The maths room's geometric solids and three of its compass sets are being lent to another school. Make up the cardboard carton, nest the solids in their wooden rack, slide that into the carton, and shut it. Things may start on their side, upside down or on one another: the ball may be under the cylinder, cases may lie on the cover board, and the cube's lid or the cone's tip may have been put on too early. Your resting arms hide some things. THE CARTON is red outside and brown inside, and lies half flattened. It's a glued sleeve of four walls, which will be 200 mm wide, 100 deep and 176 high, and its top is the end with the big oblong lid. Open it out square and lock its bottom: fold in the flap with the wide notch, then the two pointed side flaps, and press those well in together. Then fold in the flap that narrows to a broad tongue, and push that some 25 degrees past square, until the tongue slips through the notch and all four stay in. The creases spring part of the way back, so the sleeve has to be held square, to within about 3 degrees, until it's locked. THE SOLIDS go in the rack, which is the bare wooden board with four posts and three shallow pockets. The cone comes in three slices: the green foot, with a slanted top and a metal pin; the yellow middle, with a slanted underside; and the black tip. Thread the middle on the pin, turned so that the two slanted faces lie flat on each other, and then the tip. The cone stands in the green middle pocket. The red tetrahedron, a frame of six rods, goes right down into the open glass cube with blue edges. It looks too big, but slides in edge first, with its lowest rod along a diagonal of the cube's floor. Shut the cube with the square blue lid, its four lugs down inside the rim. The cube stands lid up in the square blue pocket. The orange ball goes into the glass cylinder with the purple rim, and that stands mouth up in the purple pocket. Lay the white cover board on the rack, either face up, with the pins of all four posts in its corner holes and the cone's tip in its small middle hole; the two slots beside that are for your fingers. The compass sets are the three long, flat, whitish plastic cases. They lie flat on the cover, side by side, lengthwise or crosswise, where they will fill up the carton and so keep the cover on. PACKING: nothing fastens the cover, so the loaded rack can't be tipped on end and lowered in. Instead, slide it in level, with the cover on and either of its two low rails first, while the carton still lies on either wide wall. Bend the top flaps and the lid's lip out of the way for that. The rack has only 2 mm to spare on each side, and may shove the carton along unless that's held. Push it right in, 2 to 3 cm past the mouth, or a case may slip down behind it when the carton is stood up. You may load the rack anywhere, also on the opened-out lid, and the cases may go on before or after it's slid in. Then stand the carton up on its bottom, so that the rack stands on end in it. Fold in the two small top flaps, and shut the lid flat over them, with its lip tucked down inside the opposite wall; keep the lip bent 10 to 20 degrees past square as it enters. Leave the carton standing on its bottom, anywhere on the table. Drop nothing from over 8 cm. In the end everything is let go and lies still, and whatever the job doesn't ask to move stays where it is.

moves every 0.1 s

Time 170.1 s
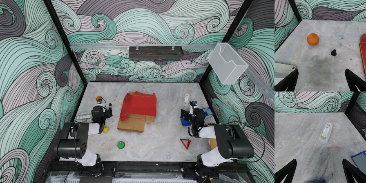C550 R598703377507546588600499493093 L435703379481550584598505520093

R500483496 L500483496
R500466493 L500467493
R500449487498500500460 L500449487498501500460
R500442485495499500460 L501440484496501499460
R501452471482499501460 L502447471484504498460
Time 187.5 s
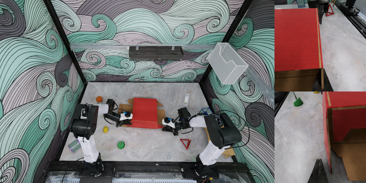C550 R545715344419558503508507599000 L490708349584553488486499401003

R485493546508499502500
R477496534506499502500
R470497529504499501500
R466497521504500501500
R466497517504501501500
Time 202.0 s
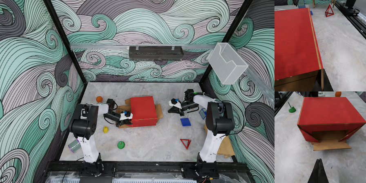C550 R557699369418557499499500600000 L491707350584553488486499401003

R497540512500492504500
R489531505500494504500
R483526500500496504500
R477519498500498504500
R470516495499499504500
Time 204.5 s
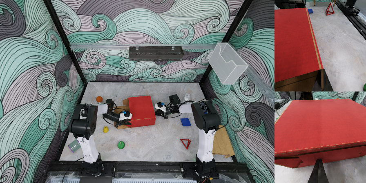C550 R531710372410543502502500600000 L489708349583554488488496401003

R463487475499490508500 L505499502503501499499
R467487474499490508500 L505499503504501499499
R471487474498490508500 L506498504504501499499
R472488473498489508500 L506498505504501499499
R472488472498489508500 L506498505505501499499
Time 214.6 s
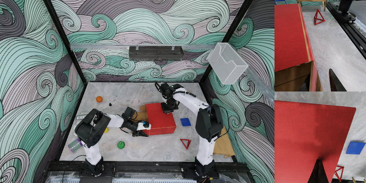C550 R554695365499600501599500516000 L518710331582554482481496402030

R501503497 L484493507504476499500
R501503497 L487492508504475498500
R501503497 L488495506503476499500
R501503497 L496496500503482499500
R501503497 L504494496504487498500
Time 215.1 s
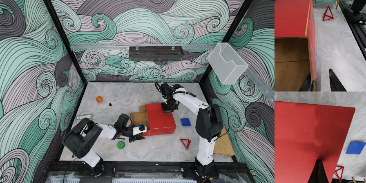C550 R554695365499600501599501516000 L512711328583555502504497400030

R501503497 L511493491504492497500
R501503497 L514493489504494497500
R501503497 L511492495503495497500
R501503497 L507491502503495498500
R501503497 L504491507503496498500
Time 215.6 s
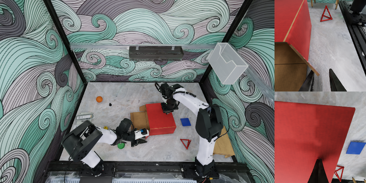C550 R554695365499600501599501516000 L515712323583555505507497400030

R501503497 L503491507504496498500
R501503497 L491492505504497498500
R501503497 L480492505504497498500
R501503497 L471493505503497499500
R501503497 L468497506501497501500
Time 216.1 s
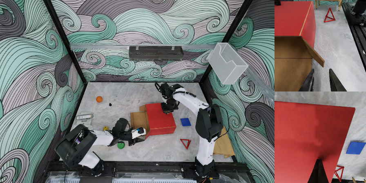C550 R554695365499600501599501516000 L511709325584554510512500401030

R501503497 L480498521496492507500
R501503497 L491499536492486512500
R501503497 L500496552490481516500
R501503497 L501497564489475518500
R501503497 L497503565486471521500
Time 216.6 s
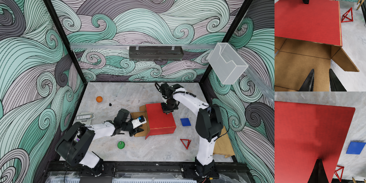C550 R554695365499600501599501516000 L510704342574564521529497404030

R501503497 L493507563484469523500
R501503497 L492508562483466524470
R501503497 L492507559483464525470
R501503497 L491509552483464526489
R501503497 L490511544482464527500
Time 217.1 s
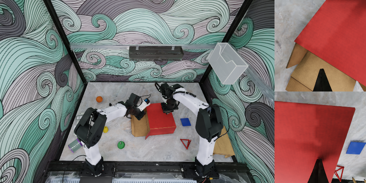C550 R554695365499600501599501516000 L513703369546583532564494424000

R501503497 L487512533484469524500
R501503497 L483512525486474521500
R501503497 L480512510490483516500
R501503497 L482510501493489511500
R501503497 L485509496496493508500
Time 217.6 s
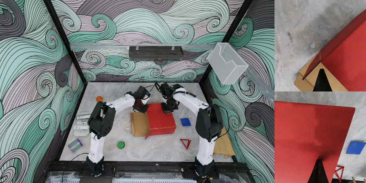C550 R554695365499600501599501516000 L512704377525592529580497440000

R501503497 L489506499498496505500
R501503497 L492504502499497504500
R501503497 L494504502500497504500
R501503497 L496503502500498503500
R501503497 L498502503
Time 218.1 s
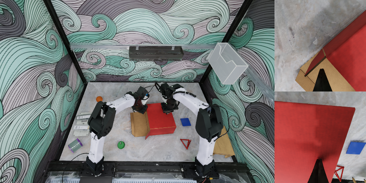C550 R554695365499600501599501516000 L510705376520594528582499443000

R501503497 L499501503
R501503497 L500499502
R501503497
R501503497
R501503497
R501503497
R501503497
R501503497
R501503497
R501503497
R501503497
R501503497
R501503497 L499499508
R501503497 L498499515
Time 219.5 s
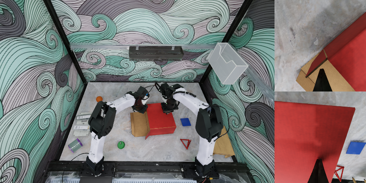C550 R554695365499600501599501516000 L510705378520594529582500443000

R501503497 L496500521
R501503497 L492504521
R501503497 L494506520
R501503497 L497505521
R501503497 L499504514
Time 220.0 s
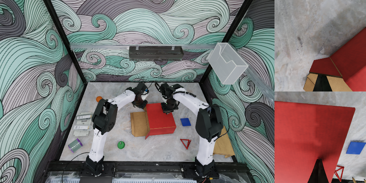C550 R554695365499600501599501516000 L510705387520594529583500444000

R501503497 L498504507
R501503497 L497503501
R501503497 L498503501
R501503497 L496503485
R501503497 L493503470
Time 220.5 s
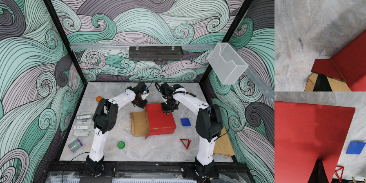C550 R554695365499600501599501516000 L509706386519594528583500444000

R501503497 L487505455498500502500
R501503497 L484497452498500501500
R501503497 L481493456499500501500
R501503497 L473497458497499502500
R501503497 L467504457494499504500
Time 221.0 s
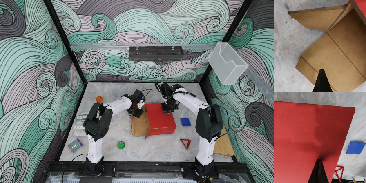C550 R554695365499600501599501516000 L500710367515597520582499442000

R501503497 L465509456493499505500
R501503497 L471512466494499505500
R501503497 L476514475496499504500
R501503497 L484516487
R501503497 L488518492
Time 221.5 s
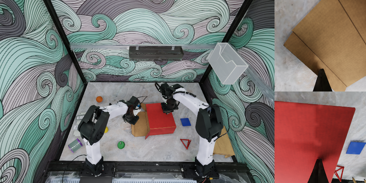C550 R554695365499600501599501516000 L492716356510599512582499443000

R501503497 L490515497
R501503497 L490513499
R501503497 L490514499
R501503497 L490516497
R501503497 L491513496
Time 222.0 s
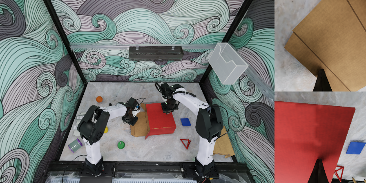C550 R554695365499600501599500516000 L491719358511598515582499443000

R501503497 L492512494
R501503497 L492511493498500502500
R501503497 L492510493497500502500
R501503497 L491499492497500502500
R501503497 L491489492497500503500
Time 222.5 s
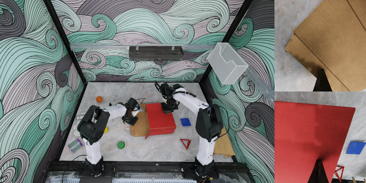C550 R554695365499600501599500516000 L491719358512598516582499443000

R501503497 L489474492497500503500
R501503497 L487460492498500502500
R501503497 L485444495
R501503497 L484435495
R501503497 L485441493
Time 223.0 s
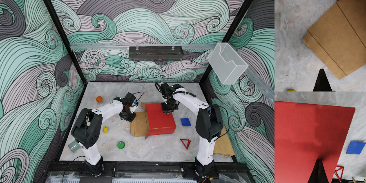C550 R554695365499600501599500516000 L487704359511598517583500444000

R501503497 L485450490
R501503497 L488470487497501502500
R501503497 L491483487496501502500
R501503497 L495491489497501501500
R501503497 L497491493
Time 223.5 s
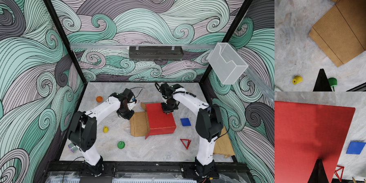C550 R554695365499600501599500516000 L484697357509599514583500444000

R501503497 L499490496
R501503497 L499490498
R501503497 L499491499
R501503497 L500492499
R501503497 L500496500
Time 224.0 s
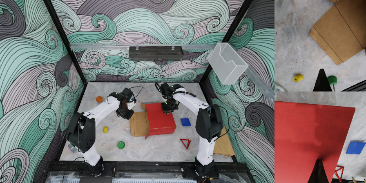C550 R554695365499600501599500516000 L483694356510599514583500444000

R501503497
R501503497
R501503497
R501503497 L504515500
R501503497 L508528499
R501503497 L512544498
R501503497 L514556498
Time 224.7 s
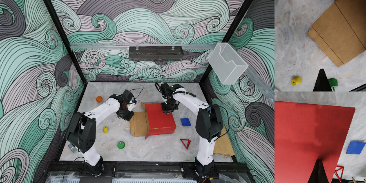C550 R554695365499600501599500516000 L484700355510598514582500443000

R501503497 L516557500
R501503497 L515552501
R501503497 L511540503
R501503497 L508532503
R501503497 L504528502
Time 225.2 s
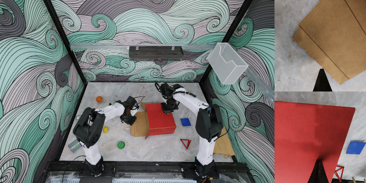C550 R554695365499600501599500516000 L488714355511598514582499443000

R501503497 L501527500
R501503497 L499526497
R501503497 L498526496
R501503497 L498522496
R501503497 L498518496
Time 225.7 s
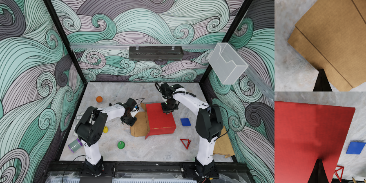C550 R554695365499600501599500516000 L489718356511598515582499443000

R501503497 L498515495
R501503497 L498515494
R501503497 L498515494498499502500
R501503497 L498515493498499502500
R501503497 L497513494498499502500
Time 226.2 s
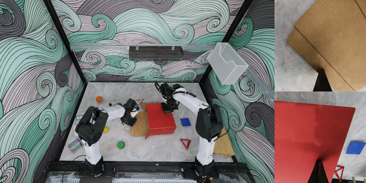C550 R554695365499600501599500516000 L489720356512598516582499443000

R501503497 L497509495498499502500
R501503497 L497507496498500502500
R501503497 L498504496
R501503497 L498504496
R501490497502500501500 L499492498501500500500
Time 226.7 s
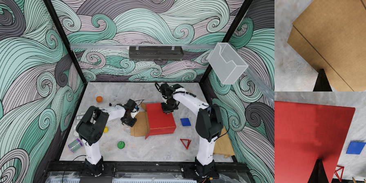C550 R554695365499600501599501516000 L489721356511598516583500444000

R501477497506500503500 L500481500503500498500
R506466496509504503538 L500464502507501495530
R510455497512509502538 L500449504511501492530
R522461497512520496524 L492430505516506487520
R535474495508530490500 L484420504519510483500
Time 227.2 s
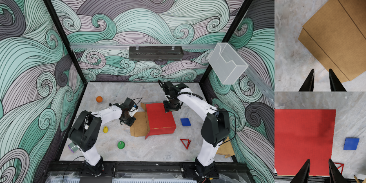C550 R555687364498599510600501509037 L488712355514597521582500443030

R545486492505539486500 L476421500519513483500
R550491490504543483500 L476426496519516484500
R554490489508545482500 L484438493517517487500
R556487489510545481500 L489448490515517489500
R557486487513545480500 L497465492511514492500
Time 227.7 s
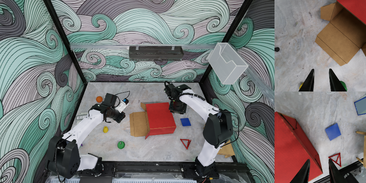C550 R572687360525597508589481458037 L476687355534586539576500435030

R557484488515545479500 L502477494507511494500
R557485487518543478500 L505484497505508496500
R557484486520542478500 L504486499505506497500
R552484487520536479500 L503485501505504497500
R546482490519531481500 L503485502506504497500
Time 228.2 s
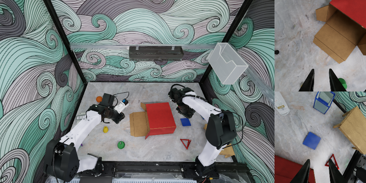C550 R588687355548588504555474421037 L476686353537585537571499430030

R543484491520528481500 L503485502505503497500
R543487490520527481500 L502487502505502497500
R546504488522527480500 L502490503503501498500
R547520489525527479500 L501493503
R541534493525523480500 L501496503
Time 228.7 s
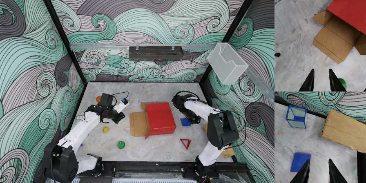C550 R605694348569573498517482403037 L477683353541583539569500428030

R533541500524519483500 L501496503
R527537509520512487500 L500497503
R525531511516508491500 L500498502
R525522513513504494500
R525519513510501495500
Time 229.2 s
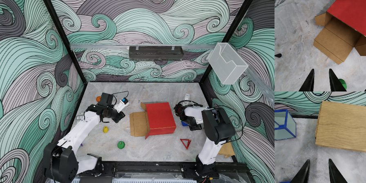C550 R613709346575566498501496400037 L477682354541582540569500428030

R518510512506499495500
R512502511503498496500
R507495510502498496500
R506493506501498496500
R506492504500499496500
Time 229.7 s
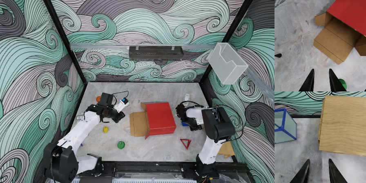C550 R616714348575566501500502400037 L477682354541582540569500428030

R506492503499499496500
R505493502499499496500
R504494502499499497500
R502496501
R501497500
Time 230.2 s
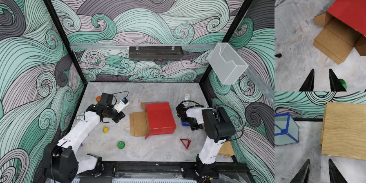C550 R618712349578563502501501400037 L477682354541582540569500428030

hold
hold
hold
hold
hold
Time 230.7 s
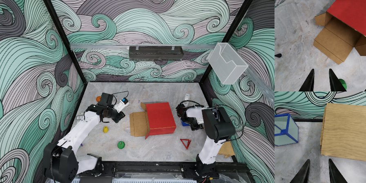C550 R618712348578562501501500400037 L477682354541582540569500428030

hold
R505504499501503499500
R510509498500506497500
R514512497500508496500
R515515496500508495500
R515512497501507495500
R514511499503506496500
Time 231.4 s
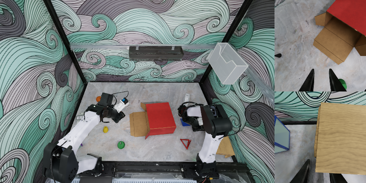C550 R624716346581559492493497400037 L477682354541582540569500428030

R513510501504505496500
R512510502504504496500
R509508502503503497500
R505505502503502498500
R502503502
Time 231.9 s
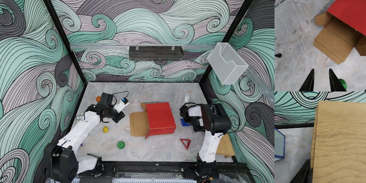C550 R627718346582557490489498401037 L477682354541582540569500428030

R501502502
R501503502
R500503501
R500503500
R500502500
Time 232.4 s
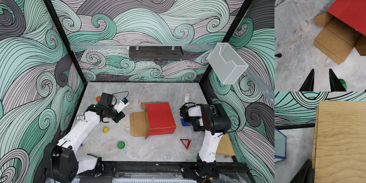C550 R627718347582556490488500401037 L477682354541582540569500428030

hold
hold
hold
hold
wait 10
R500500499499499500462
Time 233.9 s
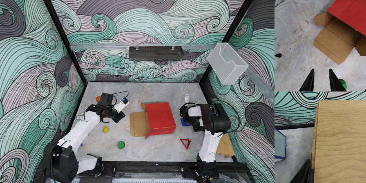C550 R627719347582556490488501401026 L477682354541582540569500428030

R500500499499499500462
R500500499499500500484
R500500500500500500490
R500500500500500500490
R500500500500500500490
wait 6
R500494501501500500490
R500488503503500500490
R499481504505500501490
R499474505507500501490
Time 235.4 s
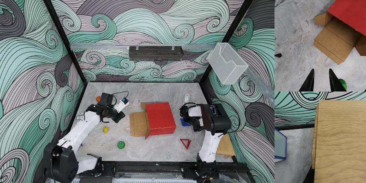C550 R627717347582556492488503401010 L477682354541582540569500428030

R499467505509500501490
R500465504509500501490
R500474502506500501490
R500483500503500500490
R500491498
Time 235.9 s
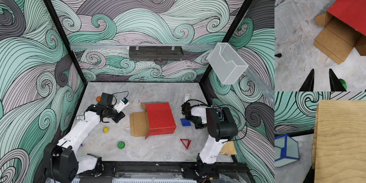C550 R627709349582557497488512401010 L477682354541582540569500428030

R500493498
R500493499
R500493499
R500493499
R500494500
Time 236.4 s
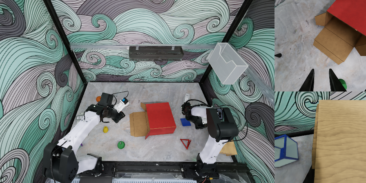C550 R627709348582557496488511401010 L477682354541582540569500428030

R500496501
hold
hold
hold
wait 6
R496481505504499504490 L502495502507504500540
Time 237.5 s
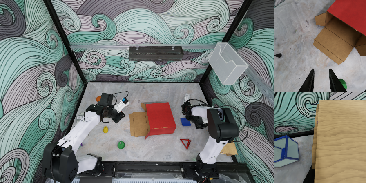C550 R627707348582557497488512401010 L477682354541582540569500428039

R491463507507497509490 L504491505513509499540
R484442511512495515490 L506486506519514499532
R479431512512493519490 L507484505522517499512
R472433510511491522490 L509482505523519498506
R466439509509488524490 L510482505524519498500
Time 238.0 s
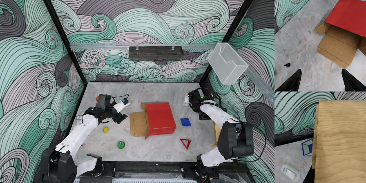C550 R622680355571569516488534407010 L478678357547573550559515421081

R458446508508485526490 L511482505524520498500
R452448509509483528490 L512481504524520498500
R446451511510480528490 L512480504525521498500
R442453512512479529490 L512479503525521498500
R438458513513477529490 L512480502526521498500
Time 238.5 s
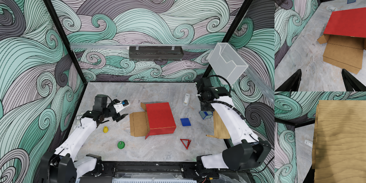C550 R607657359542581540492547412010 L480673360559558556543535417081

R436460515514476529490 L513479502526521498500
R434463515515475528490 L514479501526521498500
R433464516516475527490 L515478500526521498500
R437467515516476525490 L516481499526521498500
R441468516516477523490 L516484499525521498500
